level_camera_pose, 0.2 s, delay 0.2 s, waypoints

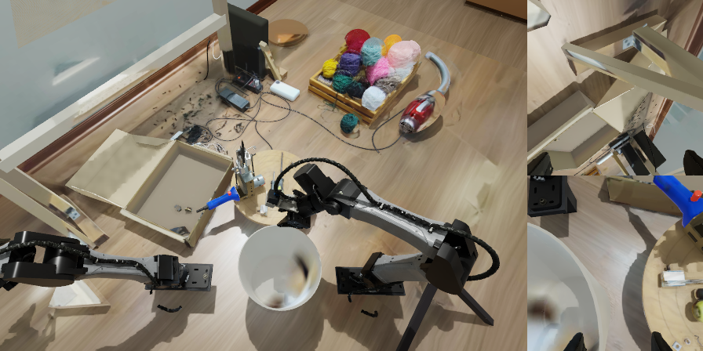R 47 785 316, -64 77 0, 9 7 99, 46. L -701 783 206, -6 77 64, -62 -53 57, 93. Camera 1076, -1 86 51, 100 1 0
R512696329436577500509507599046 L325696302494577564438447557093

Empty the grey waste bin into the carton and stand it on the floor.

R514687327435576495507512599047 L325696302493577564437447557093
